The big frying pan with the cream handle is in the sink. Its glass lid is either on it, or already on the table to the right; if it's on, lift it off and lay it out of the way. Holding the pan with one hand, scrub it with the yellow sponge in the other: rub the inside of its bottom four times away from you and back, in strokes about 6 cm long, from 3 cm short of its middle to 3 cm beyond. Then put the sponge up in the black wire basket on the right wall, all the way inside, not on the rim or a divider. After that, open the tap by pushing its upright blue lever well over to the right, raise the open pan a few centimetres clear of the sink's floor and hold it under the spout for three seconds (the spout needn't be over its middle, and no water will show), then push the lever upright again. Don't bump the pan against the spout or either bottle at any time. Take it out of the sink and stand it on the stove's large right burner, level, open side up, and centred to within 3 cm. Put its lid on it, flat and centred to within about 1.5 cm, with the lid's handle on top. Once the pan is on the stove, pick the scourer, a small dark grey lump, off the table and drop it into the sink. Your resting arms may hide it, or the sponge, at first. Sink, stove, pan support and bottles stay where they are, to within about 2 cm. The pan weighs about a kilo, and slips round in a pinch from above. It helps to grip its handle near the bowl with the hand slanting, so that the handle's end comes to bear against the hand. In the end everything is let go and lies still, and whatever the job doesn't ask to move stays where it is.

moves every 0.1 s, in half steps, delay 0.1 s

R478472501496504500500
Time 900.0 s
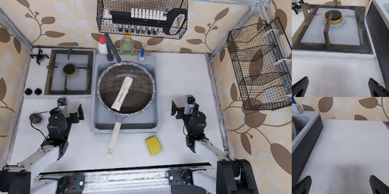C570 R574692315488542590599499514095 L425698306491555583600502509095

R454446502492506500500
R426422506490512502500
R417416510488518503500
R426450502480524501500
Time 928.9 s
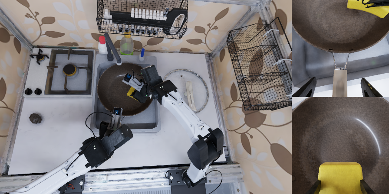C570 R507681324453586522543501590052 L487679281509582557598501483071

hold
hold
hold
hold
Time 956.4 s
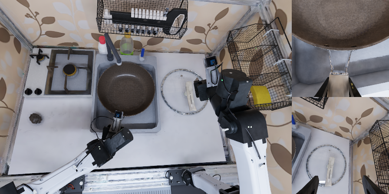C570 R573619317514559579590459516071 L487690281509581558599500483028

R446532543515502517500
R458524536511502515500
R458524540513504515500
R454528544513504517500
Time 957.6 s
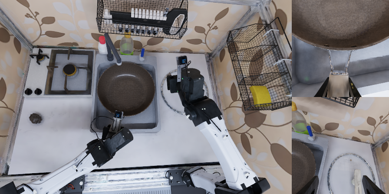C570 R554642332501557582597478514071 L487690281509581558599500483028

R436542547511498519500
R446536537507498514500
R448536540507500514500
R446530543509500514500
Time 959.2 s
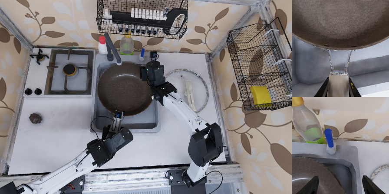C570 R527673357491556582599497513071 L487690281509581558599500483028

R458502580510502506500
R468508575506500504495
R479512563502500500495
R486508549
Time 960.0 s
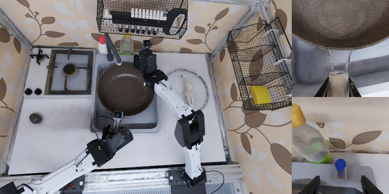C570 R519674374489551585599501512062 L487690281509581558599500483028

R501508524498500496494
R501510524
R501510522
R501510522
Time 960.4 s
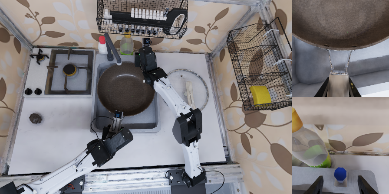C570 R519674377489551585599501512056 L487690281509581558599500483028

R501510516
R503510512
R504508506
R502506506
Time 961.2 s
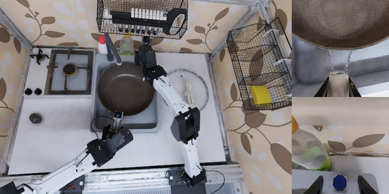C570 R519675379489552585599501512056 L488690281509581558599500483028

hold
hold
hold
hold
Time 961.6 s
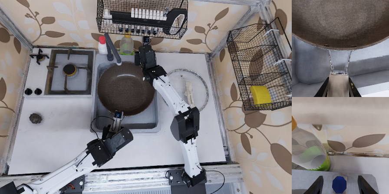C570 R519676380489553584599500512056 L488690281509581558599500483028

R500498500500500500460
R500498500500500500460
R500500500500500500473
R502500500500502500493
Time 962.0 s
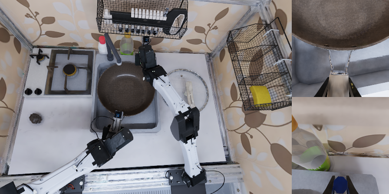C570 R519675380489553584599500513017 L488690281509581558599500483028

R502500500500502500494
R502500500500502500494
R502500500500502500494
R508502500499502516504
R514502499498502532500
R520504499500502546500
R524506499497500556500
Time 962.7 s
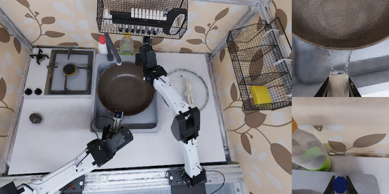C570 R519676380486552585599505513016 L488690281509581558599500483028

R522506497497500560500
R522508497495500560500
R522510497495500560500
R522512497495500560500
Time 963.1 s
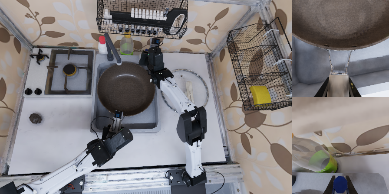C570 R522677380474547584594531512016 L488690281509581558599500483028

R522514497495500560500
R522514497495500562500
R520516497495500562500
R520516497495500560500
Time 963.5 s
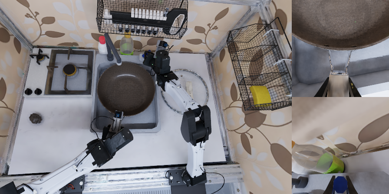C570 R525679380460538584580559511016 L488690281509581558599500483028

R518518497497500560500
R518520497497500560500
R518520497497500560500 L504482500502498500490
R518522497497500560500 L506464500504496500490
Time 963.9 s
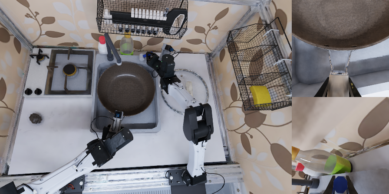C570 R527682380453528584564576511016 L488690281509581558599500484028

R514516497496500544500 L506466500
R510512496497500530500 L506456502506494500490
R508508496497500516500 L508448504510494498490
R506506496499500512500 L510440506512492499490
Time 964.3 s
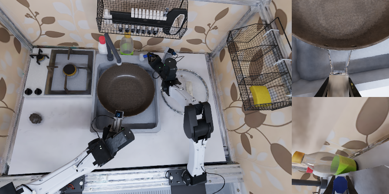C570 R528684380448520583548587509016 L488688280507583555599502485028

R506506496500500508500 L508446510514494497490
R506506496500500508500 L509444516516492497490
R506504496 L509442520518492495490
R504504496 L511440523520492495490
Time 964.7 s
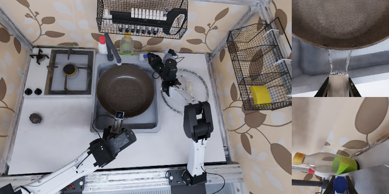C570 R529685380448518583545589509016 L488686278505585553599503485028

R504504496 L511436523522492493490
R504502498 L513434527522492493490
R504502498 L513432527524490493490
R504502498 L513436531524490491490
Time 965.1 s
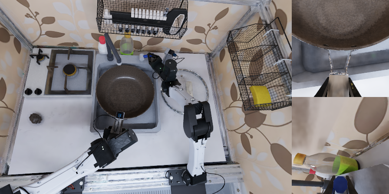C570 R529685380448517584543590508016 L488685277504586551599504486028

R504502498 L513440531526492491490
R504502498 L512442533526492491490
R504502498 L512442535527492489490
R504502498 L512442535529492489490
R504502498 L512442535529492489490
R504502498 L510442535526492491490
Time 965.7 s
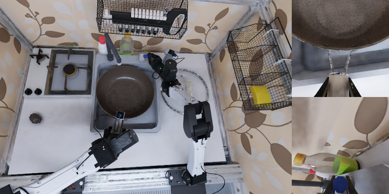C570 R529685380448517584543590508016 L488684277503586551599505486028

R504502498 L510444535526492491490
R504502498 L508448534526494491490
R504502498 L510452535527492489490
R504502498 L510452537527492489490
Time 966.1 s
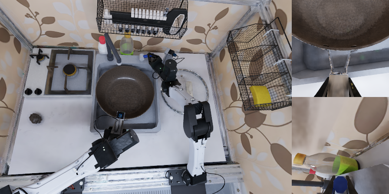C570 R529685380448517584543590508016 L489683276503586551599505486028

R504502498 L510452535527492489490
R504502498 L510454535525492489490
R504502498 L508454536525492489490
R504502498 L508458536524492491490
R504502498 L508462536522492493490
R504502498 L508470532520494493490
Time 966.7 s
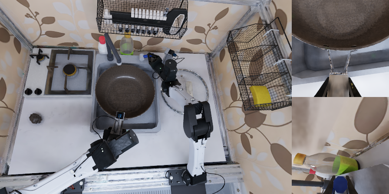C570 R529685380448517584543590508016 L489681277504584553599504487028

R504502498 L509478526516494495490
R504502498 L503486520512496497490
R504502498 L497490516510496500490
R504502498 L491494512508496502490
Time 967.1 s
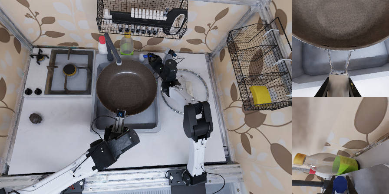C570 R529685380448517584543590508016 L491678279507581558599500488028

R504502498 L492496508506496504490
R504502498 L490498508506496504490
R504502498 L490498508506496504490
R504502498 L490498508506496504490
R504502498 L490498508506496504490
R504502498 L490498508506496504490
R504502498 L490498508506496504490
R504502498 L492498506506496504490
R504502498 L492496506506498504490
R504502498 L490496508506496504490
R504502498 L490498508506496504490
R504502498 L490496508506496504490
R504502498 L490496506506496504490
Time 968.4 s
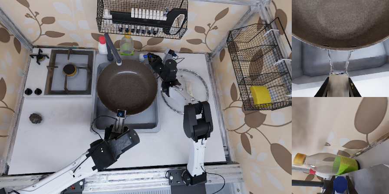C570 R529685380448517584543590508016 L491678279507581558599500488028

R504502498 L490496508506496504490
R504502498 L490496508506496504490
R504502498 L490496508506496504490
R504502498 L492496506506498504490
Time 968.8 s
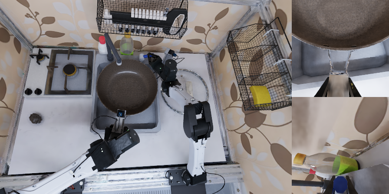C570 R529685380448517584543590508016 L491678279507581558599500488028

R504502498 L492496506506498504490
R504502498 L490498508506496504490
R504502498 L490498508506496506490
R504502498 L492498508506496506490
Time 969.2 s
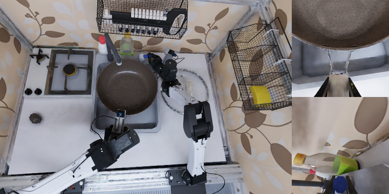C570 R529685380448517584543590508016 L491678279508581558599500488028

R504502498 L492498508506496506490
R504502498 L490498508506496506490
R504502498 L490498508506496504490
R504502498 L490498508506496504490
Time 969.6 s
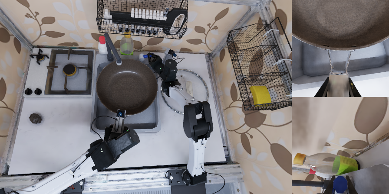C570 R529685380448517584543590508016 L491678279507581558599500488028

R504502498 L492498508506496504490
R504502498 L492496508506496504490
R504502498 L492496508506496504490
R504502498 L492496508506496504490
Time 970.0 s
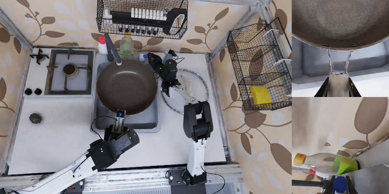C570 R529685380448517584543590508016 L491678279507581558599500488028

R504502498 L492496508506496504490
R504502498 L492496508506496504490
R504502498 L492496510506496504490
R504502498 L492496510506496504490
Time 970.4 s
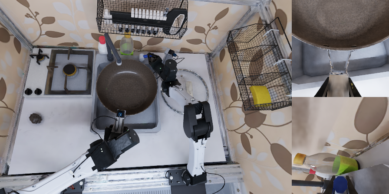C570 R529685380448517584543590508016 L491678279507581558599500488028

R504502498 L492496508506496504490
R504502498 L494496508506498504490
R504502498 L492496508506496504490
R504502498 L492496508506496504490
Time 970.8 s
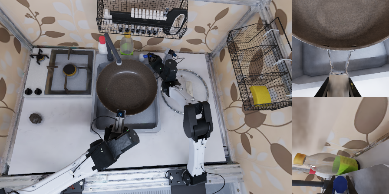C570 R529685380448517584543590508016 L491678279507581558599500488028

R504502498 L492494508506496504490
R500498498501500480500 L492494508506496504490
R496492498502500464500 L492496510506496504490
R492488498500498448500 L492496508506496504490
R490484498501500436500 L492496508506496504490
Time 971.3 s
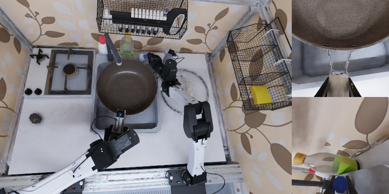C570 R528684380448519584547588509016 L491678279507581558599500488028

R486484497501500430500 L492496508506496504490
R484484497501500428500 L492496508506496504490
R484484497501500428500 L492494508506496504490
R484486497503502428500 L492494508506496504490
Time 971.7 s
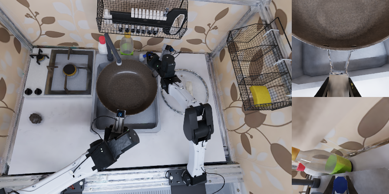C570 R527681380454531583567573510016 L491678279507581558599500488028

R486488497503502428500 L492494510506496504490
R486488499503502428500 L492494510506496504490
R486490499503502428500 L492494508506498504490
R486492499503502428500 L494494508506498504490
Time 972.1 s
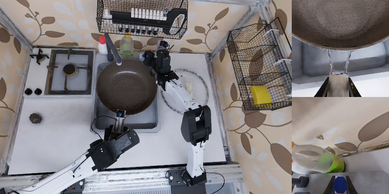C570 R525678380464542583585551511016 L491678279507581558599500488028

R490494500503502446500 L492494508506498504490
R490496500504502448500 L494494508506498504490
R486498497502500448500 L494494508506498504490
R486498497502500452500 L494494508506498504490
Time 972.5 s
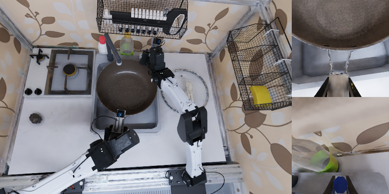C570 R522677380476549584595528511016 L491678279507581558599500488028

R488498499502500450500 L492494508506496504490
R482500497502500448500 L494494508506496504490
R484500497502500452500 L494494508506496504490
R488500497502498466500 L492494508506496504490
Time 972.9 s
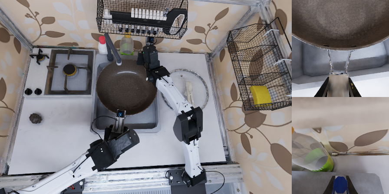C570 R520676380484552584599511512016 L491678279507581558599500488028

R492500498501498478500 L492494510506496504490
R494500498501498484500 L492494508506496504490
R494500498501498484500 L492494508506496504490
R494500498501498484500 L492494508506496504490
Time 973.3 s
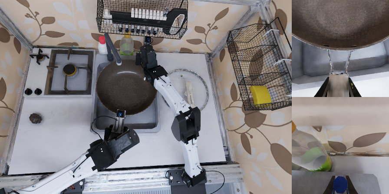C570 R519676380488552585599504512016 L491678279507581558599500488028

R496502498501498488500 L492494510506496504490
R498502498500498492500 L492494508506496504490
L492494508506496504490
L492492508506496504490
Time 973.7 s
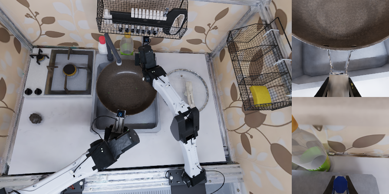C570 R518675380490552585599500512016 L491678279507581558599500488028

L492492510506496502490
L494492510506496502490
L494492510506498502490
L496492508506498502490
L496492508506498502490
L496492508506498502490
L494492508506498502490
L494494508506498502490
L494494506506498502490
L494494506506498502490
R502500498498500498540 L494494506506498502490
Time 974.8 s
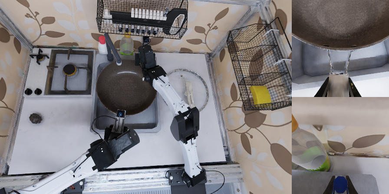C570 R518675380490552585599499512016 L491678279507581558599501488028

R502500498498500498540 L494494506506498502490
R498500500500502506527 L494494508506496502490
R492494502501504514505 L494494508506496502490
R492494502501504516500 L494494508506496502490
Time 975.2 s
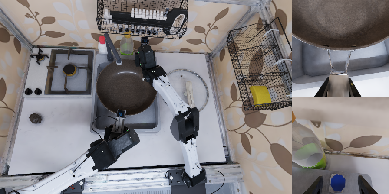C570 R520676379493553584599492514058 L491678279507581558599501487028

R492494502501504516500 L494494508506496502490
R492494502501504514500 L494494508506496502490
R492494502501502512500 L494494508506496502490
R503488474502500508500 L494494508506496502490
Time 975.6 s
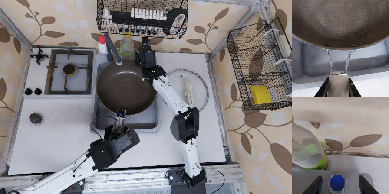C570 R520676379492553584599496512059 L491678279507581558599501487028

R515480447 L494494508506496502490
R521470429 L494494508506496502490
R535442430 L499490512510496498490
R541426436508498502500 L501488514510496498490
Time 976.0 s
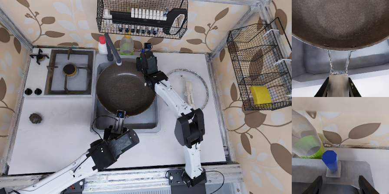C570 R523680372492556583599497511059 L490679278505582556599503487028

R545424444510498502500 L499488514510494498490
R555426449508498502500 L490476496506498500490
R566430455508498502500 L481464477502502502490
R576434460508498502500 L472454463500504502490
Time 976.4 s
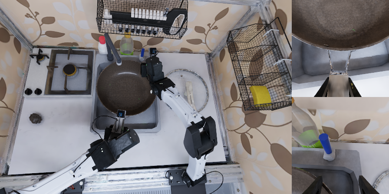C570 R530674361492557582599499511059 L490678279507582557599501487028

R578446460506498500500 L464446448498508504490
R576454458504496500500 L463446440496510504490
R568464455502494498500 L463454442494510506490
R568478453500494498500 L459464440494510508490
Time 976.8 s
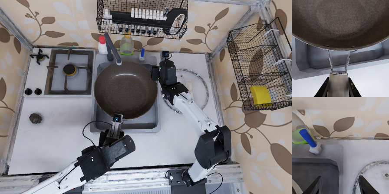C570 R544672355492557581600500509059 L487670272510582557598500483028

R570488451498492496500 L457470438494510506490
R570494451498492496500 L455472436494510506490
R570492451498492498500 L449480435494510508490
R568488453500492498500 L443490437494508510490
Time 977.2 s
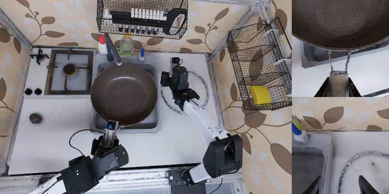C570 R554675349493562578600500509059 L484664265514581557598498478028

R566486455500492498500 L439500439493508514490
R566488453500492498500 L428510447493504516490
R566492453498492498500 L420516454495500518490
R566496451498492496500 L414522460495498520490
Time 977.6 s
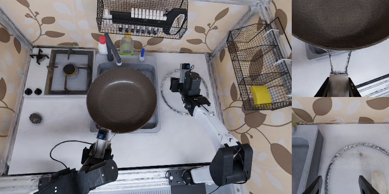C570 R567678342493565576600501508059 L478659257520580556596494474028

R566498451496490496505 L405524471495494522490
R565502447496490496505 L403524483497490522490
R565504447494490496500 L402524491497488522490
R563508443492490498500 L406526504497482522490
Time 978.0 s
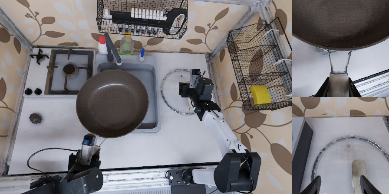C570 R580680336494567574600502507064 L469657253520581556597492476028

R563510443492488498500 L407530514497480524490
R561512441492488498500 L413532518497480524490
R534504456494488496500 L423536526497478526490
R505496470496486496500 L432534535497476524490
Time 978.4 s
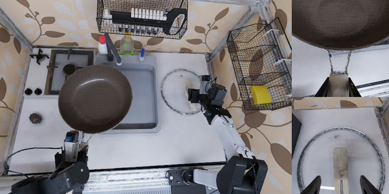C570 R593683329494571571600503505064 L457657256512580559599492490028

R489488481500486496500 L448534548497474522490
R487488485500488498500 L463534558497470520490
R489486485502490498500 L476532573499470516490
R491486486502492498500 L484528583501470514490
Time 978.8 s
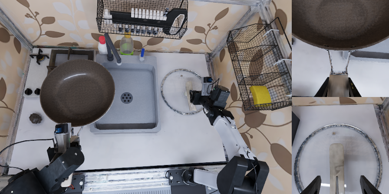C570 R594684328493572569600502508064 L448659263497581559600497509028

R493488488502494498500 L482520591504470510490
R494494492 L477514595504470510490
R498504496 L482504577506476510490
R498508496 L482494579506478508490
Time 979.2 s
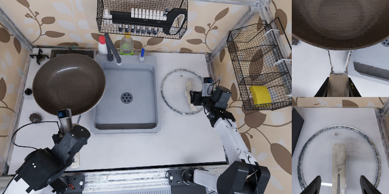C570 R593682327491570571599501511064 L445664276484582556596500527028

R500506498 L480488585508478506490
L482486589508478504490
L480492593506476504490
L480500591504478506490
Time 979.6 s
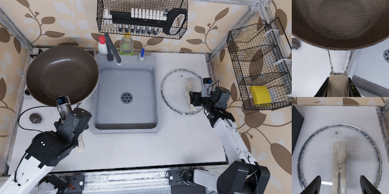C570 R592682326491571570599501511064 L443663288477581555592500538028

L482502583502480508490
L482506585502482506490
L482508585502482506490
L482506577504484506490
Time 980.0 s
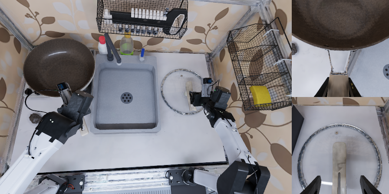C570 R592682326491571570599501511064 L442664301472581552588501547028

L485510569504486506490
L487514557502490506490
L488514547502490506490
L486518537502492508490
